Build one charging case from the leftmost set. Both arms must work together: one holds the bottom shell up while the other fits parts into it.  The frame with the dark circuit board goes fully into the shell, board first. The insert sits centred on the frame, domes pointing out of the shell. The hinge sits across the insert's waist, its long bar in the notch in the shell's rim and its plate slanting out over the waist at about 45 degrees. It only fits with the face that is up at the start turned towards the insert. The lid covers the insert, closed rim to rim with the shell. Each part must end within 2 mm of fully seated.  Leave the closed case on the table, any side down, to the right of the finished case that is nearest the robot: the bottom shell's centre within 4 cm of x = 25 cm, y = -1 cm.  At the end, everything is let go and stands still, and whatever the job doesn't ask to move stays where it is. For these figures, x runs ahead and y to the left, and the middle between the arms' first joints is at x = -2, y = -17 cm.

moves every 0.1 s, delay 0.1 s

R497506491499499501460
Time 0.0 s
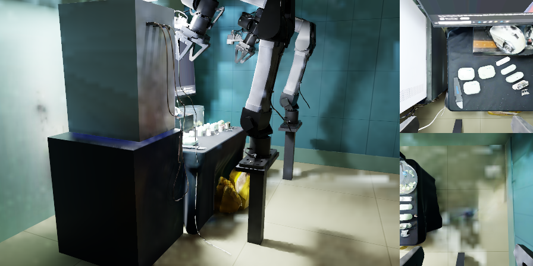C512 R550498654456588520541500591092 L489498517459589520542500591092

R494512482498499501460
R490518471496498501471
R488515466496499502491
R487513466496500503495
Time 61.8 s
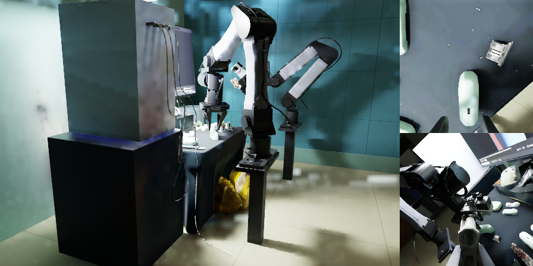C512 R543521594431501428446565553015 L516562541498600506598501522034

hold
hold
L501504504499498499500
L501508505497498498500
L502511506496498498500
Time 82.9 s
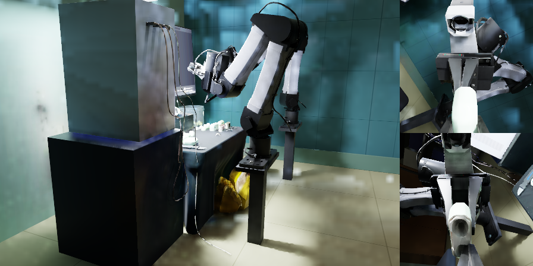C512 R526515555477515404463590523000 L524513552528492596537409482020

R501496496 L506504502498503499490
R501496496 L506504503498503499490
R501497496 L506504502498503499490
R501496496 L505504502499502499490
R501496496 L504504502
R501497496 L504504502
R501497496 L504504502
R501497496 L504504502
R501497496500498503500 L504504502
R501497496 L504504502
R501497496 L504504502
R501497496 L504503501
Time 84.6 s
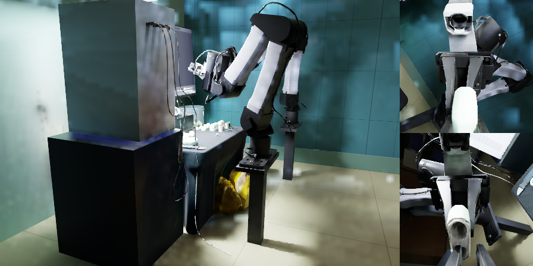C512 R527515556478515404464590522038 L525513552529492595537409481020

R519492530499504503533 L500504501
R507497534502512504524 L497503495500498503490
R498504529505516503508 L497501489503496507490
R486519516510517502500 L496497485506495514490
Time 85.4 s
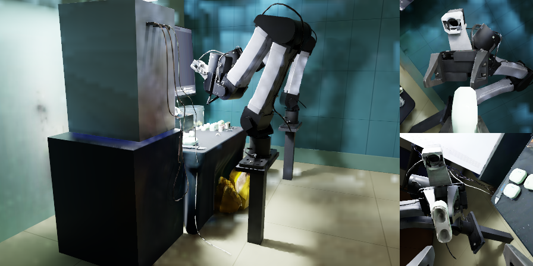C512 R525518565457521412465586538071 L525513549527491596549416478020

R469529503520518503500 L500492483508498525490
R467529504522519503500 L498494483507497525490
R465527506523519504500 L496496484506495524490
R464526508524518505500 L495495484506494524490
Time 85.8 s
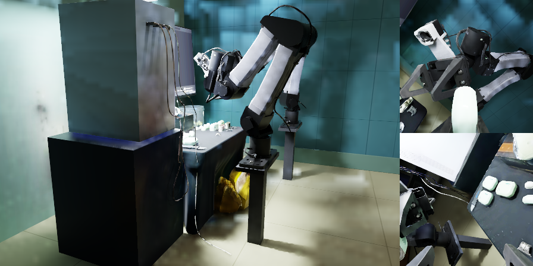C512 R519528564445535424471577556071 L525510545526489596567430474020

R465527509525518505500 L494495485505493524490
R466526509526517505500 L492497486505492523490
R467525509527516505500 L491497486504492523490
R467524510527515505500 L490498487504492523490
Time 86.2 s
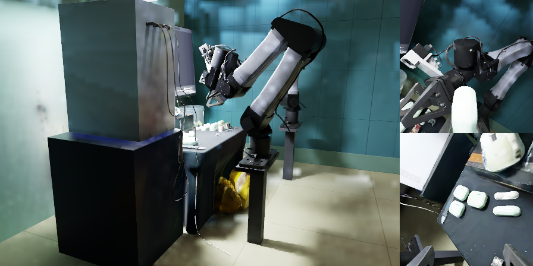C512 R510539563433549444480560578071 L524507541521487597585454475020

R469524510528514504500 L492495487504492524490
R470525511528514504500 L493494487505492524490
R472525511529513504500 L494492486505492524490
R472525511530512504500 L494493486504492524490
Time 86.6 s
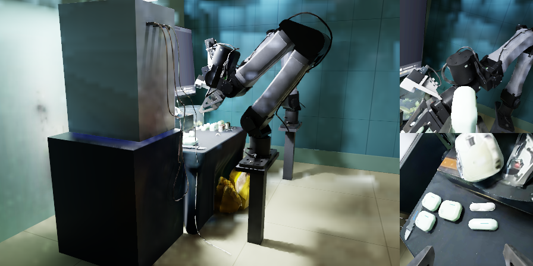C512 R503546563427558463486541590071 L522505538517486598594474480020

R473524511530512503500 L494491486504491525490
R474522511529511503500 L494490486504491526490
R477520507524509503500 L492490487503491526490
R479519503520507502500 L491489488503491524490
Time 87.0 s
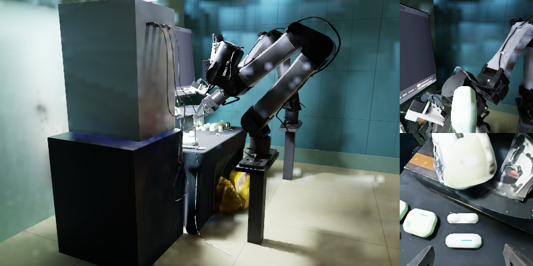C512 R495555563423562484494517598071 L520502534512484598599499488020

R485512503514505501500 L494490491502494518490
R487509500510503501500 L492487495503494513490
R489508498508502500500 L490485498503494508490
R488509496507502500500 L487484499504493505490
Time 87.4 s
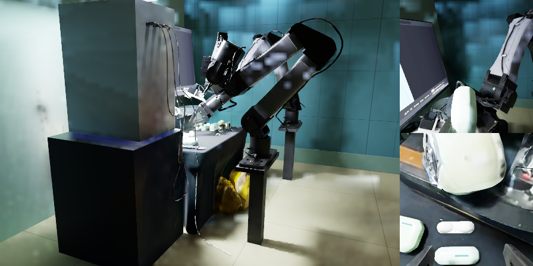C512 R491559562422562493497507600071 L519501533509484598599514493020

R491510495506501499500 L485483499504493503490
R493510498506501499500 L486485500504494502490
R494509499506501498500 L489486500503495502490
R494510499506502498500 L490486501503496501490
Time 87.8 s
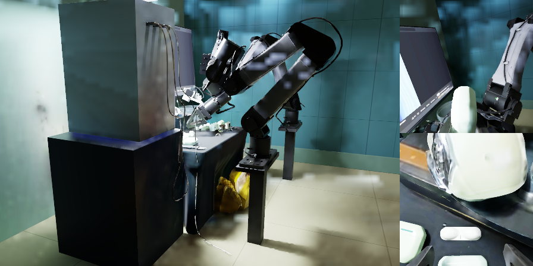C512 R489561559422562495497504600071 L517499533507482598598517497020

R495509499505501498500 L491487500503496501490
R497507501505501498500 L490490501501497498490
R498506503505502498500 L490493502500497496490
R498504504504502499500 L490493501500497496490
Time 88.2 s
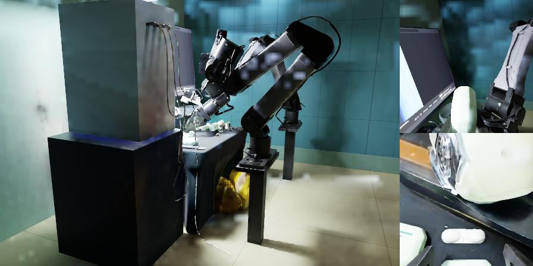C512 R488563558422563496497503600071 L516498533506481598598518497020

R498504503504501499500 L490495501500497495490
R498505503504501499500 L490496501500497496490
R498505503504501499500 L491495500500497496490
R498505503504501499500 L491495500500497497490
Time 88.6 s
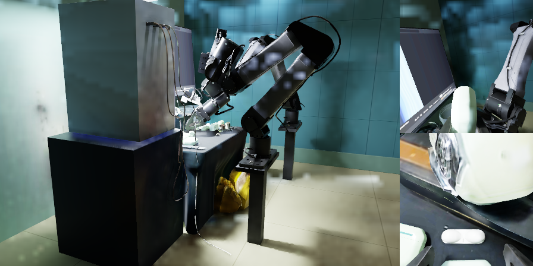C512 R488563558422563496497503600071 L516498533506481598599517498020

R498505503504501499500 L492495500500497496490
R498505504504501499500 L491495500500497496490
R499504503504501499500 L491496500500497496490
R499502502 L492495500500497497490
R499501502 L492495500500498497490
L492495500500498497490
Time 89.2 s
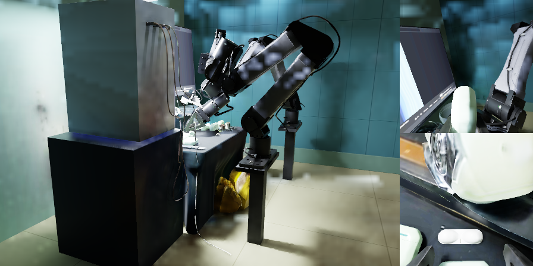C512 R488563559422563498498501600071 L516498533505481598599516498020

L492495500500498497490
L493494500500498498490
L493493500500498498490
L493495500500498498490
L494497499500498497490
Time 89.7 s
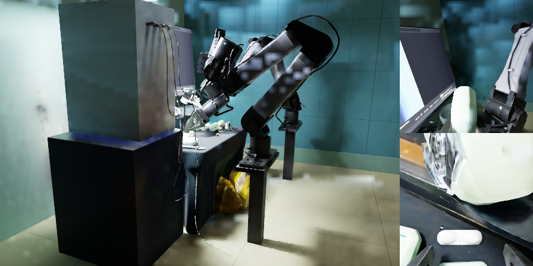C512 R488564559423563499498500600071 L515498534505481598599516498020

L494497499500498497490
L494497499500498497490
L494497499500498497490
L494497499500498497490
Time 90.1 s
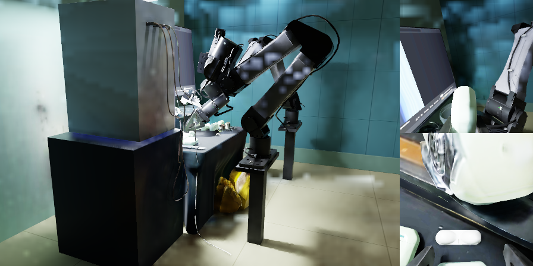C512 R488564559423564499498499600071 L515498534505481598599516498020

L494497499500498497490
L495497500500498497490
L496498500
L497499500
L498499499
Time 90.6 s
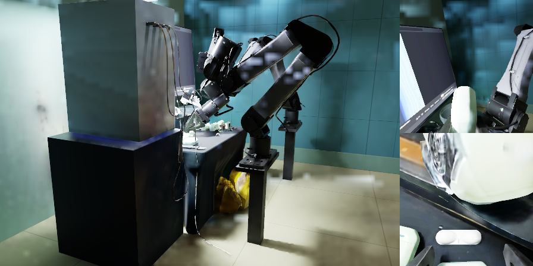C512 R488564559423564499498499600071 L514497534504481598599514499020

hold
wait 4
R496503496
R493507493
R492509492
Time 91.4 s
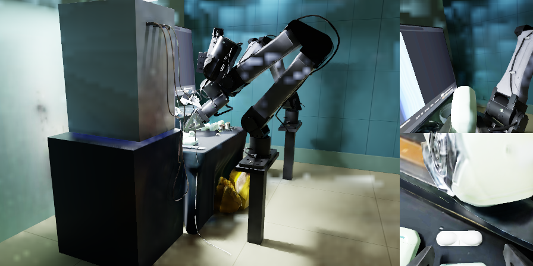C512 R486564558423563499498499600071 L514497534504481598599513499020

R494509494
R496507497
R496505498499501500500
R496506499
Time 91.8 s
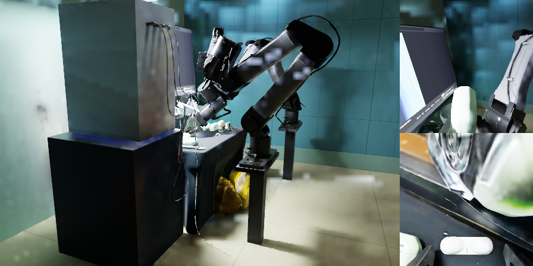C512 R485568557423564499497498600071 L514497534503481598599513499020

R495506499499501500500
R496505499
R497504500
R499504501
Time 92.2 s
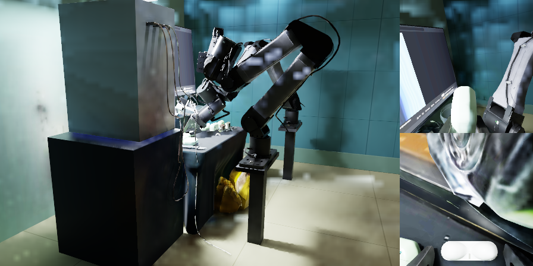C512 R484569556423564499498499600071 L514497534503481598599513499020

R500504501
R500504501
R500504501
R499503501
R500503501
R500503502
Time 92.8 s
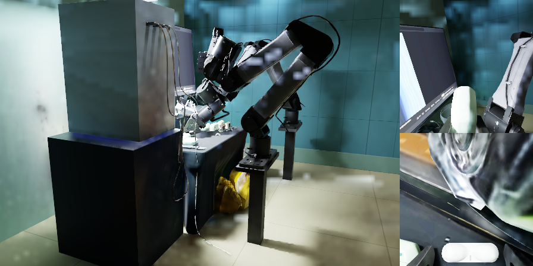C512 R484569556423564499498499600071 L514497534503481598599513499020

R501503502
R501503502
R501503502
R501503502
R501503502
R501505502
R501506502501501499500
R501505502
R501505503
R501505503
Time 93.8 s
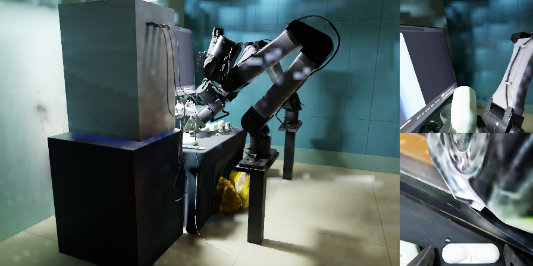C512 R483569556423564499498500600071 L514497534503481598599513499020

R501505503
R501505502
R501505502
R501505503
R501505503
R501505503
R501505502
R501505502
R501505502
R501505503
R501505502501500498495
R502505502501500499495
R502504501501500499494
R503505502501500498494
R503504503501500498494
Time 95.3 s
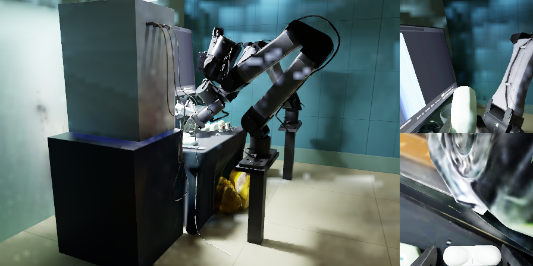C512 R483569555422563499499500600064 L514497534503481598599513499020

R504505503501500498494
R503500502501500499494
R501496500500499500494
R501497501500499500494
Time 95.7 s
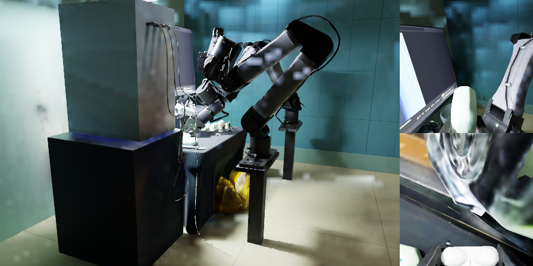C512 R483569556422563500499500600055 L514497534503481598599513499020

R501497500499499500494
R502497499499499500494
R502497499499499500495
R502497499499499500495
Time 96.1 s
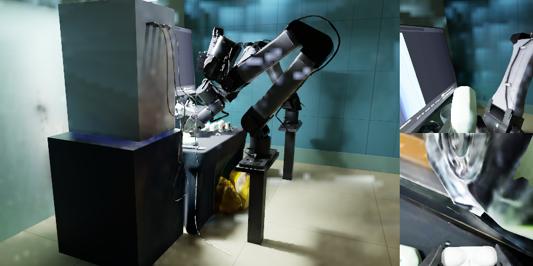C512 R483569556422563500499500600053 L514497534503481598599513499020

R502497500499499500507
R502497500
R502497500
R502497499
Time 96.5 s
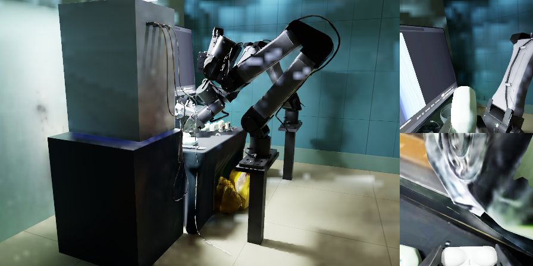C512 R483569556422563500499500600053 L514497534503481598599513499020

R502497499
R502497499
R502497499
R502497499
R502497499
R502497499
R506487500499499501500
R510476501498498502500
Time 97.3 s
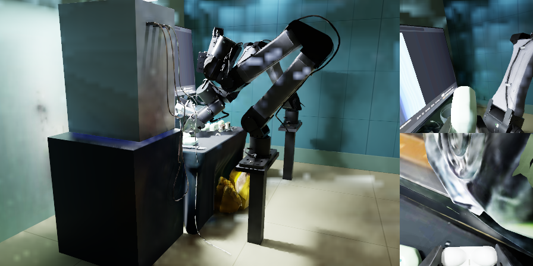C512 R483569556422562499499500600053 L514497534503481598599513499020

R516463502496498505500
R517450499494497508500
R510449495494498509500
R510444487487497510500
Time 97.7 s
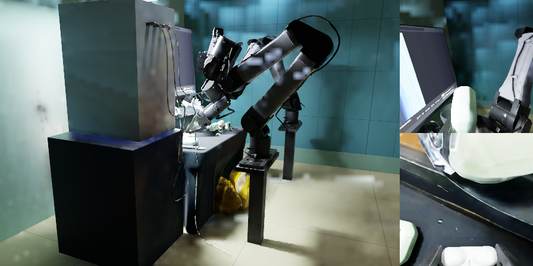C512 R490565559422563498498501600053 L514497534503481598599513499020

R515446483482495509500
R514456485484496508500
R510454487479500509500
R507453489475504510500
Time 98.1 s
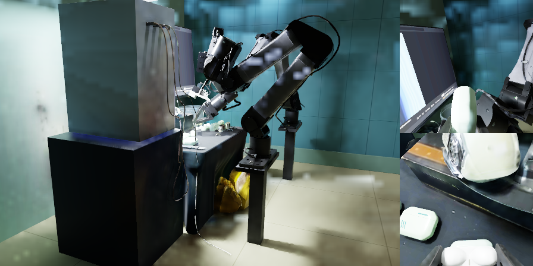C512 R496557558421561490495510599053 L514497534503481598599513499020

R510452493471506510500
R510447494468507511500
R509444493466508511500
R509444494466508510500
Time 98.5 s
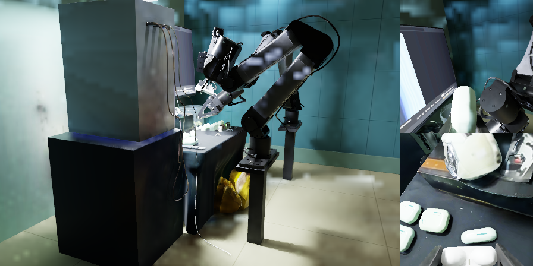C512 R502549559418555482502533594053 L514497534503481598599513499020

R510445494466507510500
R511446495466506509500
R512447495466506508500
R512447495465505508500
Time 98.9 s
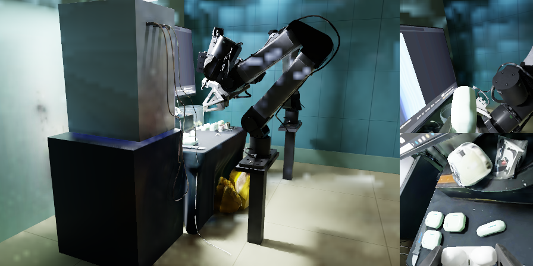C512 R507541561415547476508557582053 L514497534503481598599513499020

R513447496465505508500 L503513505498502496490
R514448497465504507500 L506526510495505491490
R514448497466504507500 L513536518493510487490
R514447497466503507500 L518544525491514484490
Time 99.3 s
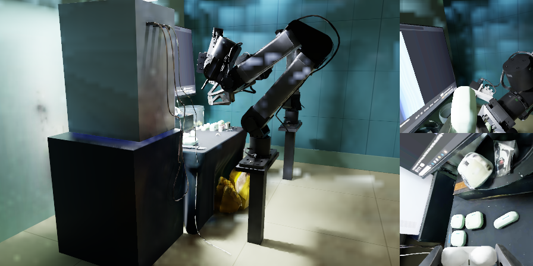C512 R512533562413538470513577563053 L515499535506482598599510496020

R509456496474502507500 L514536519492511487490
R510457496474501506500 L515527519494511491490
R512456497472501506500 L519518520496513494490
R517452498469500505500 L518516523497513494490
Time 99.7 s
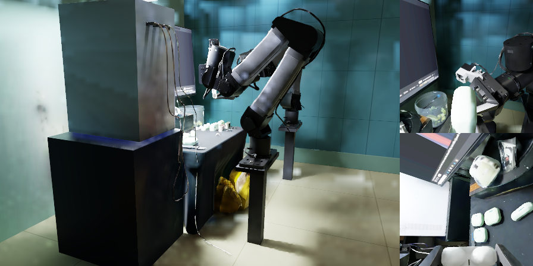C512 R516527563411532467514587546053 L518507541515488598599496485020

R518447499467500506500 L513508520498510496490
R518447499467499505500 L507495515502505500490
R518451499467499504500 L505489513504503503490
R509454500473503505500 L503496511501502500490
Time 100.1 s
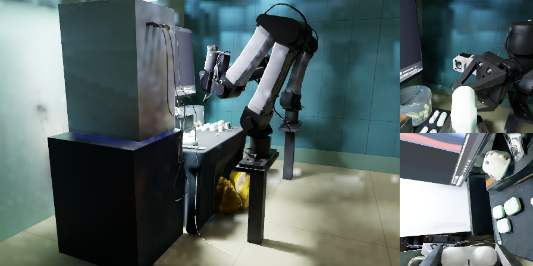C512 R522517565410521461515597518053 L521511548522490597596488476020

R500457500479506506500 L503501509499502498490
R496463500486506507500 L503503507
R494465497490506507500 L504504505498502498490
R493465493492505508500 L504504504
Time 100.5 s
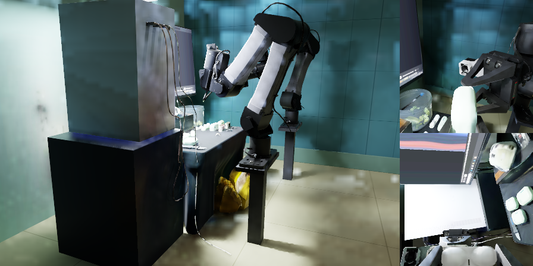C512 R523515565409519462517598507053 L520511550522490597596487477020

R493469492494504507500 L505503503
R493474495496503505500 L506502503
R494477498497503504500 L506501503500503501490
R495480498498503503500 L506501503500503501490
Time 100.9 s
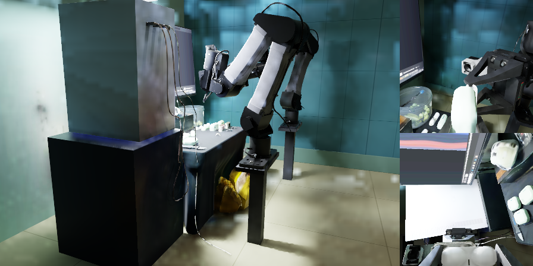C512 R523514563409518462517598506053 L520511550521491597596486478020

R495485498499503502500 L506501503500503501490
R496487497 L506501503500503501490
R495485498499502502500 L506501502500503501490
R495483498498502503500 L506501502500503501490
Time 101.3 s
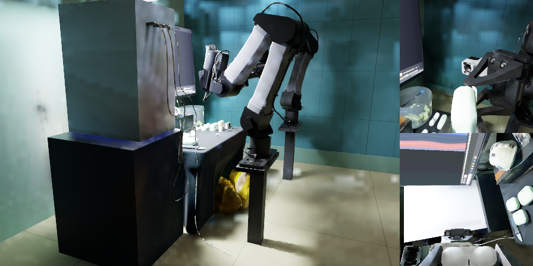C512 R523515563409520463518598508053 L520511550522491597596486477020

R495481498498502503500 L505501502
R495480498497502503500 L505501502
R495480498497502503500 L504501502
R495480498497502504500 L504501502
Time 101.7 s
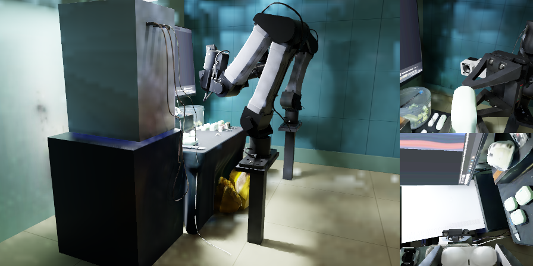C512 R523515563409521463519598508053 L520511550522491597596486477020

R495480498497502504500 L504501502
R495480498497502504500 L504502501
R495479498497502504500 L504502501
R495479498497502504500 L504502501
R495479498497502504500 L504502501
R495479498497502504500 L504502501
R495479498497502504500 L504501501
R496483499497502504500 L504500501
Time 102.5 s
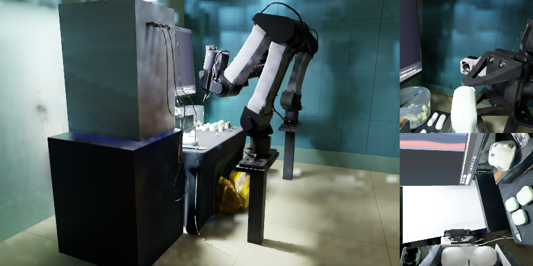C512 R522513562409519464517598507053 L521511550522491597596485476020

R498491500 L503499500
R499497500 L502499500
R499497500
R499497499
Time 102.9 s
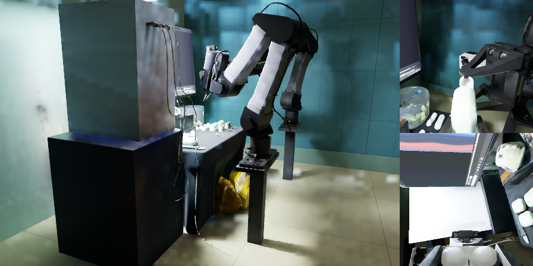C512 R522511563408518464517598506053 L521511551523491597596485476020

R499496499
R499496499
R499496499
R499496499 L502499500
R499496499 L502499500
R499496499
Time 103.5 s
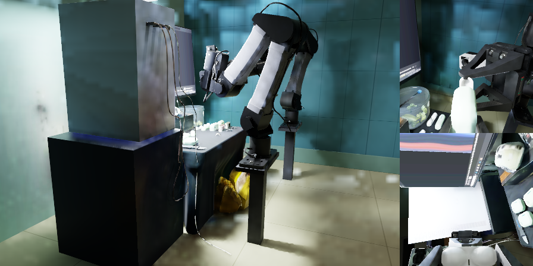C512 R522512562408518465517598506053 L521512551523491597596486476020

R499495499
R500498498500499500500 L503500500
R501500497 L504501501500501500490
R503500493500498499500 L506501502500502500490
R505501491501497499500 L507501502500503500490
R505501491 L507501501
R505502493501497499500 L507500501500503500490
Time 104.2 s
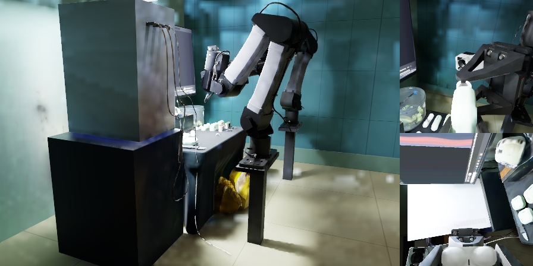C512 R523511560409518463517598507053 L523512551525491596595486474020

R505502493 L508499501
R506503493501497499500 L508499501500503500490
R506503492501497499500 L509499501500503500490
R504503495 L506499501
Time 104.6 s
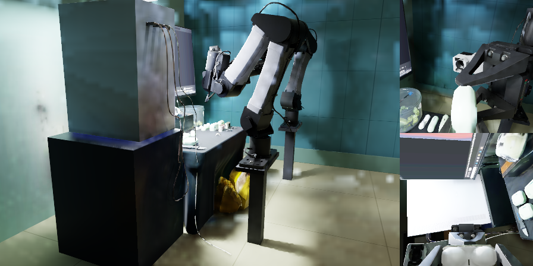C512 R524511558410518461517598507053 L525512552528492596595486471020

R503503496 L504499500
R503503496 L504499500
R503503496 L504499500
R503503496 L504499500
R503503496 L504499500
R503503497 L504499500
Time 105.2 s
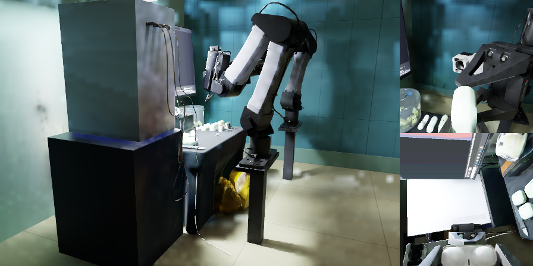C512 R525511558410518461517598507053 L525512552528491596595486471020

R502503497 L504499500
R502503497 L503500500
R503503497 L503499500
R503503497 L503499500
R502503497 L503499500
R503503497 L503499500
R501504499501499499528 L503499500
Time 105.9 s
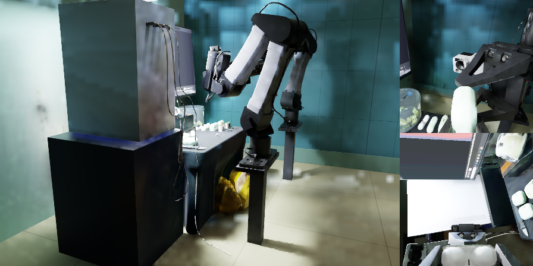C512 R525511558409518462517598507053 L525512552528491596595486471020

R500504500501500498528 L503499500
R500504500501500498516
R499504501 L496500498
R506504503500496499500 L495501498
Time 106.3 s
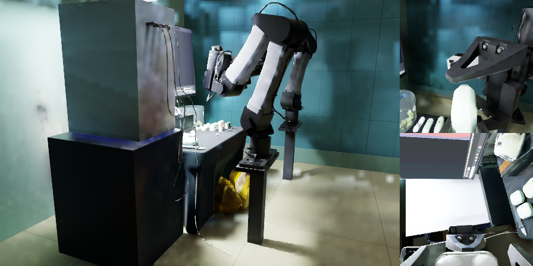C512 R525512558410519461518598508080 L527511553531491595594487468020

R513505505500492499500 L496501499
R515502520500498500500 L496501499
R515499537500505501500 L496501499
R510498540500510501500 L496501499
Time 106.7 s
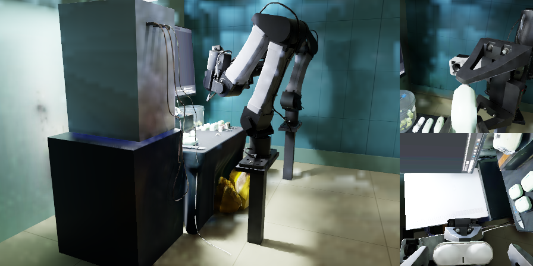C512 R529511560411518458517598507080 L527511553531491595594487468020

R510503537505509501500 L493502491499496495490
R511510534509507500500 L490502483498493490490
R507516523516501498500 L491498472497493485490
R503517510520496498500 L493497466496494481490
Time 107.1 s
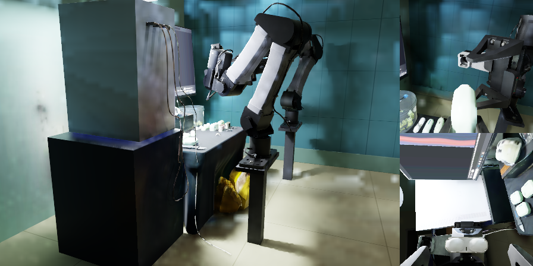C512 R532509568409517462514599509080 L526509549527489596594483472020

R500524503525493497500 L491495465496494477490
R500523501527492498500 L488496466495492473490
R499522503527492498500 L484496466496491471490
R499522504528492499500 L481495466497490470490
